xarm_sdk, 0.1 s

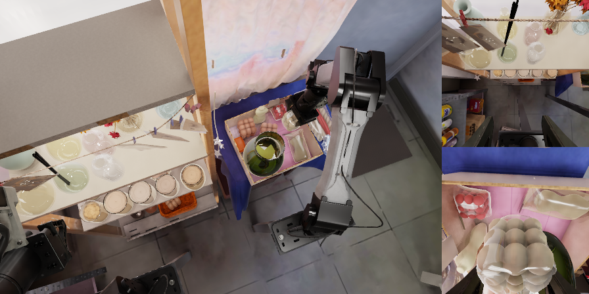R 344 -400 -208, -3 18 -98, -100 -9 1, 61. L 171 270 255, 52 -1 -85, 0 -100 1, 54. Camera 70 -3 751, 26 -11 -96, -36 -93 1
right.set_servo_cartesian([343.9, -400.2, -207.8, 179.3, 10.4, -85.1])
right.set_gripper_position(558)
left.set_servo_cartesian([171.1, 269.7, 255.0, 179.4, -31.3, 0.2])
left.set_gripper_position(496)

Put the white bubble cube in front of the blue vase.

right.set_servo_cartesian([343.8, -400.4, -207.8, 179.3, 10.4, -85.1])
right.set_gripper_position(430)
left.set_servo_cartesian([171.1, 269.5, 254.8, 179.4, -31.3, 0.2])
left.set_gripper_position(505)
